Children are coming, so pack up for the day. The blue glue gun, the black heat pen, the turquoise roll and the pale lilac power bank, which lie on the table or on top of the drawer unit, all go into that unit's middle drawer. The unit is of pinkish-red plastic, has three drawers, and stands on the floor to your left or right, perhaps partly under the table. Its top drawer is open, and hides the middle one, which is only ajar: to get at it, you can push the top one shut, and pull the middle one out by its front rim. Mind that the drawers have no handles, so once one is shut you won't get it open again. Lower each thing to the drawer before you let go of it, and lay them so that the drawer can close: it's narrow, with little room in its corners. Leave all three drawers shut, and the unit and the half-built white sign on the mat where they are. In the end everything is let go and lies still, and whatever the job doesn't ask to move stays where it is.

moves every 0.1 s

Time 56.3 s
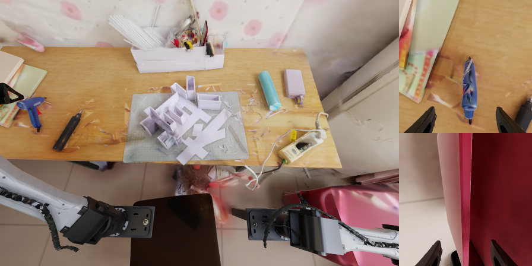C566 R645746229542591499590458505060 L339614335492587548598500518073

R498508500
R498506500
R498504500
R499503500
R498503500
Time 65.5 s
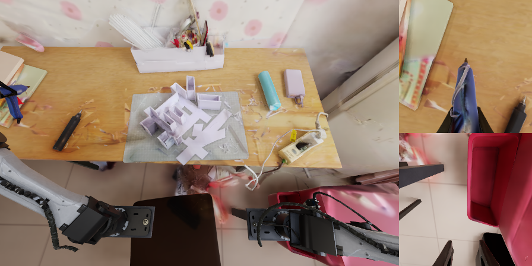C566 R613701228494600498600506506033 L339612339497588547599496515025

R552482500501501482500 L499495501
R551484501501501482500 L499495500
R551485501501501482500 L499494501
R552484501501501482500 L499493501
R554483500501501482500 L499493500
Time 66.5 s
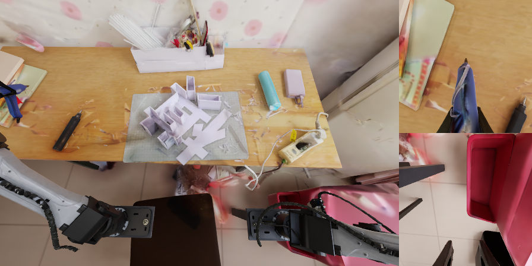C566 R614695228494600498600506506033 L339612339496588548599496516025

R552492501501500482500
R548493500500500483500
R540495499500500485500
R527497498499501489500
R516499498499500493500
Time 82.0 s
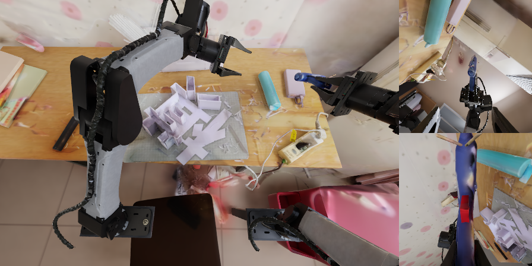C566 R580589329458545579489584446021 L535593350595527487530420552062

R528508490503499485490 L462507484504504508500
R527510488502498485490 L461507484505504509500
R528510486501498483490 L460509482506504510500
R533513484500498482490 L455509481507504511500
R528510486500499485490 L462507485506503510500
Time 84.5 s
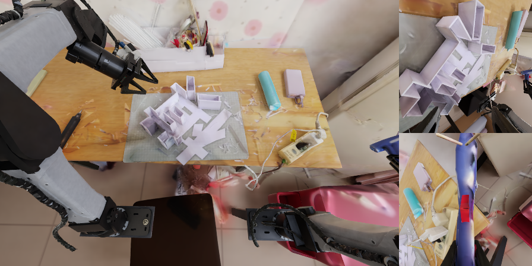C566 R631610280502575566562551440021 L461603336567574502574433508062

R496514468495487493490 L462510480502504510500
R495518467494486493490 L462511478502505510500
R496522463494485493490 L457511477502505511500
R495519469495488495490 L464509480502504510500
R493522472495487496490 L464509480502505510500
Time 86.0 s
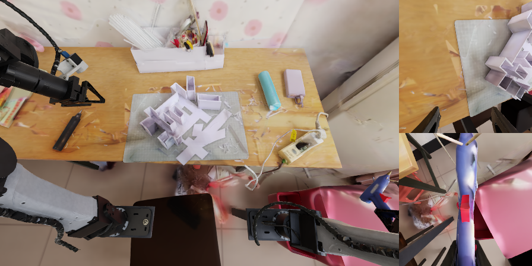C566 R636640247508590542592510461021 L416609326540589520591461488062

R486538484494491500490 L467509483502504508500
R485537484493490500490 L468510483502505508500
R485538484492490499490 L467510482503506509500
R481544483491489500490 L461510481504505510500
R479538486493491502490 L468509482503504508500
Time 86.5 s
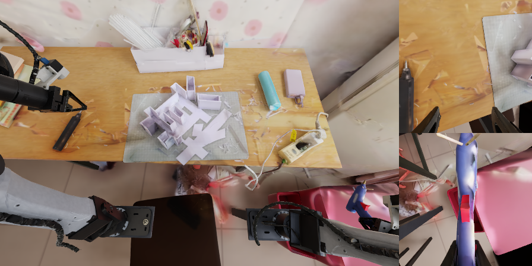C566 R635655240508594532596501471021 L401611323531591527595473483062

R478537485492490502490 L468509484503505508500
R477536484490489500490 L467509484504506509500
R473541482489488501490 L462510483504505509500
R473534486492491503490 L471511484502504507500
R473532485491491503490 L471514486502505507500
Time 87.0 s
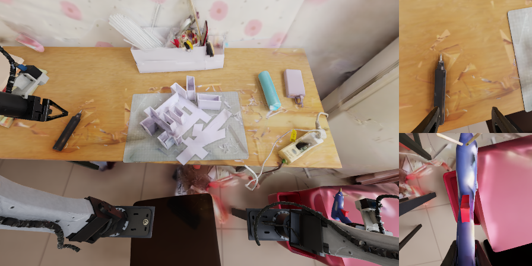C566 R630668233509598520598495483021 L386612319521591535597486479062

R472531485490490502490 L470519487502505507500
R467535484489488503490 L464523486503505508500
R468529488492491505490 L472523487501504505500
R470530488491491504490 L485536494499504502500
R471532488491490503490 L496547501498504499500
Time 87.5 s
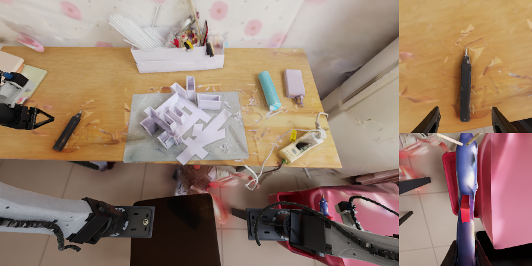C566 R625678228510599508599491496021 L374616317511591541597499476062

R466539487490489503490 L500558503498503498500
R468530491492492505490 L501547502497502498500
R475531492493493503490 L502530501
R483534493493493501490 L503514500
R481539495494493501490 L505511497
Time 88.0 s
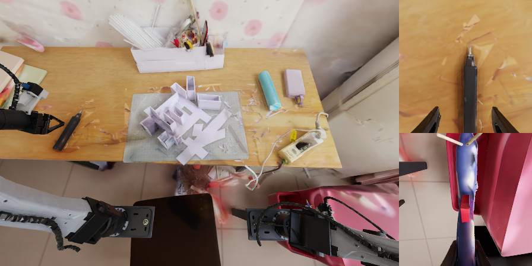C566 R619692224510599498599490506021 L372626319511590541597500474062

R479542498495494502490 L507512495497501497500
R486542498495495500490 L507512494497500496500
R491536498496496499490 L506511495497500497500
R493536499496496498490 L504507497498500497500
R492537502497495498490 L503504498
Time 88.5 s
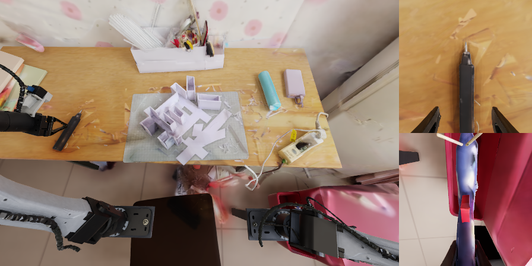C566 R620708222516598492598485511021 L373629318513591539596497474062

R489533503498495500490 L502501499
R490535504498495499490
R495535504499495497490
R494529504499496498490
R493527505500495497490
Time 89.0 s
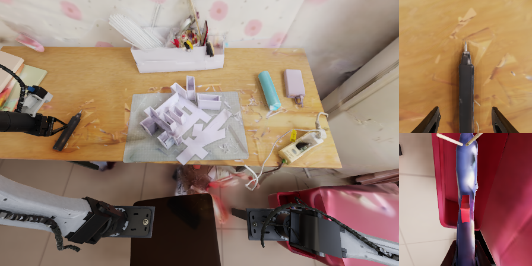C566 R623722222524597490596478516021 L374629318513591539596497474062

R494523506501495497490
R496524506501495496490
R491517507502496499490
R490514507503496500490
R490513508503497500490
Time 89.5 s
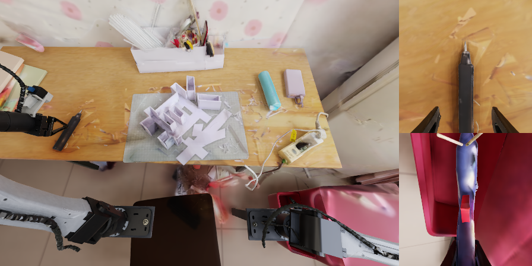C566 R627729221534594489593469521021 L374629318514591539596497474062

R489515508503497501490
R485515508503497502490
R483513508503497503490
R484513508503498502490
R485512507503498502490
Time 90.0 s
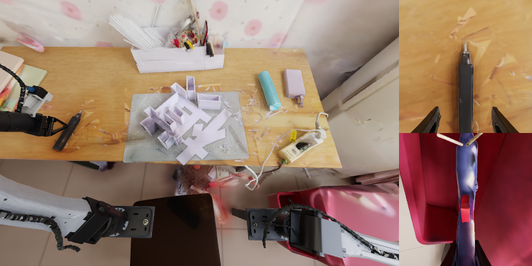C566 R629732222539592490591464523021 L374629318514591539596497474062

R485512507503498502490
R483509507503498504490
R482507507503499505490
R481506507503499505490
R481506506503499505490
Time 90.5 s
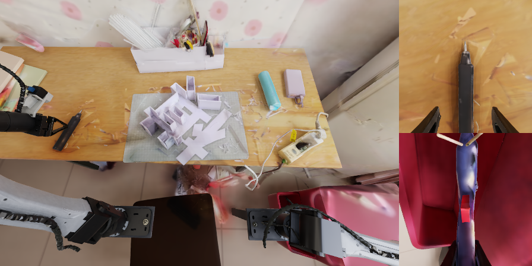C566 R631734222541591490589462524021 L374629318514591539596497474062

R480506507503499506490
R479506507503499506490
R480505506503500506490
R482504505503500505490
R486503504502500504490
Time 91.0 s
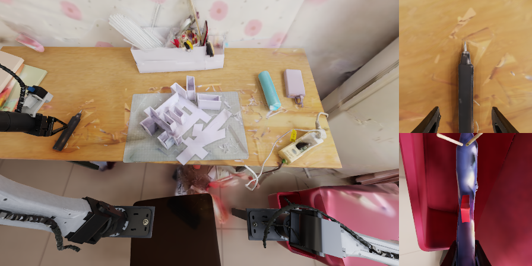C566 R627735223538592493590464525021 L374629318514591539596497474062

R492502502501500503490
R497501500
hold
hold
R501499499
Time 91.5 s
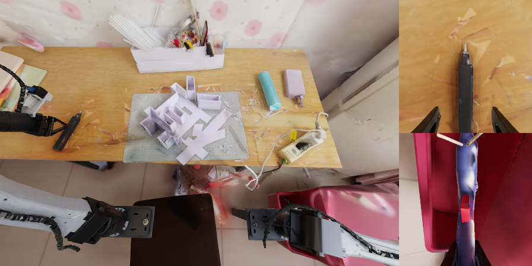C566 R625735224536593493591466524021 L374629318514591539596497474062

R502499499
R502499499
R502499499
R502499499
R502499499
R502499499
R502499499
R502499499
R502499499
R501499499
R502499499
R502502499
R503505499
R504506499
R504509499
R502511500
R499512501
R495513502
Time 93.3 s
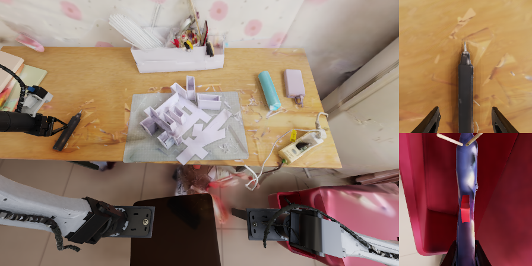C566 R628737223538592493590465524021 L374629318514591539596497474062

R494514503
R495514503
R496514502
R496514502
R496513502
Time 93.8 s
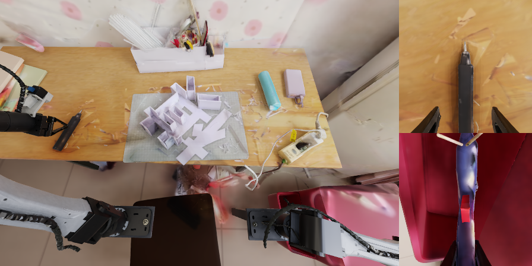C566 R629740223538592493590465524021 L374629318514591539596497474062

R495513502
R495514503
R495513503
R496514503
R495514503
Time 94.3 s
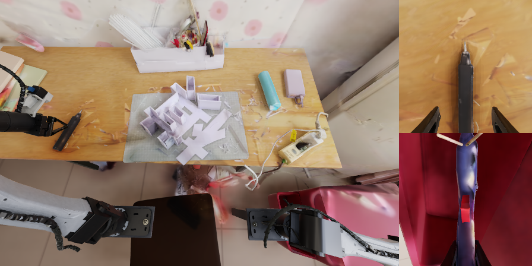C566 R629743223538592493590465524021 L374629318514591539596497474062

R496513503
R496513504
R495514504
R496514504
R495514504
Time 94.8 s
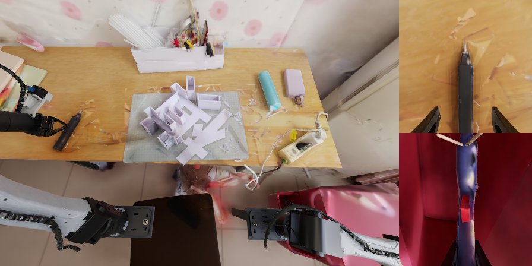C566 R630746223538592493590465525021 L374629318514591539596497474062

R495514504
R495513504
R495513504
R495514505
R496513505
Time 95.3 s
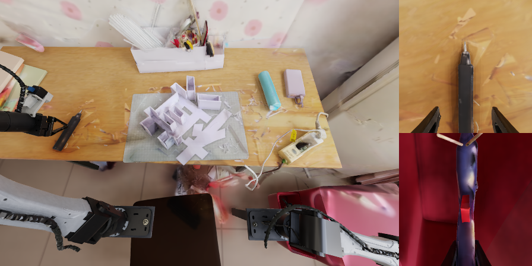C566 R631749223538592493590465525021 L374629318514591539596497474062

R495514504
R495514504
R495513504
R495513504
R495514504
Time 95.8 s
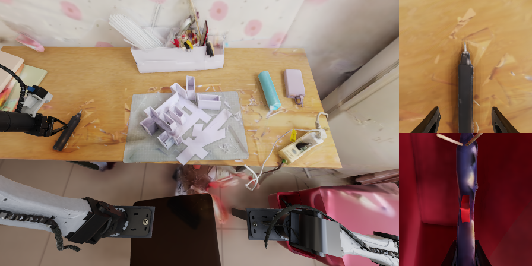C566 R632752223538592493590465525021 L374629318514591539596497474062

R495514504
R495514504
R494514505
R495513505
R495513505
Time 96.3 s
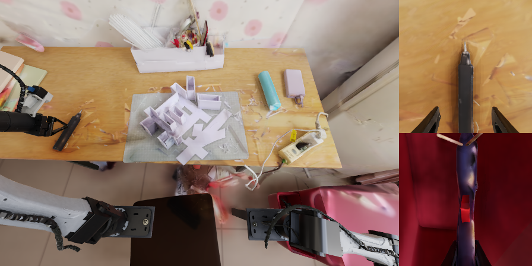C566 R633755223538592493590465525021 L374629318514591539596497474062

R495514504
R494513504
R494514504
R494514504
R494513504
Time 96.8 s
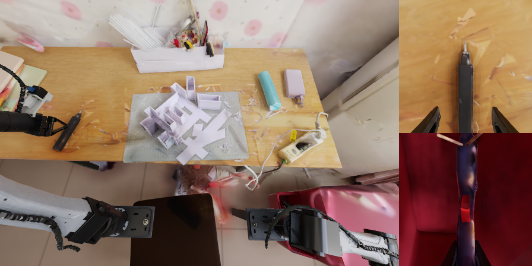C566 R633758223538592493590465525021 L374629318514591539596497474062

R494513504
R494514505
R495514505
R494511505
R493508504
